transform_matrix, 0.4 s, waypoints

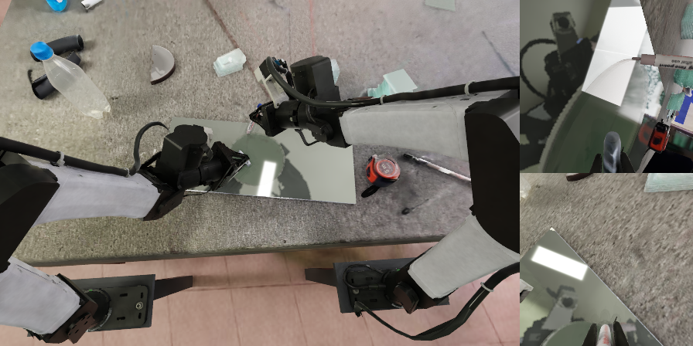R 393 -33 70, 44 65 -62, 59 -73 -35, 10. L 298 3 25, 42 -70 -57, 31 -49 82, 12. Camera 57 -6 571, 35 -5 -93, -6 -100 3
right matrix: 0.679 0.590 0.437 0.393 0.214 -0.729 0.651 -0.033 0.702 -0.348 -0.621 0.070; gripper: 0.010
left matrix: 0.852 0.306 0.424 0.298 0.523 -0.486 -0.700 0.003 -0.008 0.818 -0.575 0.025; gripper: 0.012

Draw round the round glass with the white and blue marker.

right matrix: 0.721 0.489 0.491 0.385 0.167 -0.810 0.561 -0.075 0.672 -0.323 -0.666 0.055; gripper: 0.000
left matrix: 0.844 0.359 0.399 0.286 0.536 -0.532 -0.656 0.016 -0.023 0.767 -0.641 0.001; gripper: 0.000
